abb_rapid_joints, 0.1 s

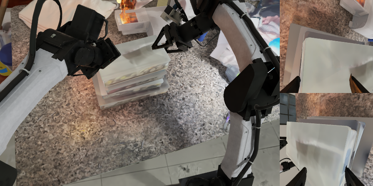R joints 0 129 129 -83 -42 -6, 456 -199 188, 9 67 -73, 18 -74 -65, 61. L joints -35 121 115 -50 4 -59, 434 -12 183, 43 -38 -82, 26 -82 51, 77. Camera 56 7 703, 43 -18 -89, -21 -97 9
T_ROB_R: MoveAbsJ [-0.3,129.5,129.0,-83.2,-41.6,-5.7], vmax, fine, tool0;
T_ROB_R: g_MoveTo 60.6;
T_ROB_L: MoveAbsJ [-35.4,120.7,114.8,-50.1,3.9,-58.8], vmax, fine, tool0;
T_ROB_L: g_MoveTo 76.6;

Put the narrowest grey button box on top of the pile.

T_ROB_R: MoveAbsJ [1.9,128.9,125.6,-81.1,-49.1,-6.3], vmax, fine, tool0;
T_ROB_R: g_MoveTo 60.0;
T_ROB_L: MoveAbsJ [-37.2,121.4,112.1,-43.6,4.6,-59.0], vmax, fine, tool0;
T_ROB_L: g_MoveTo 76.1;
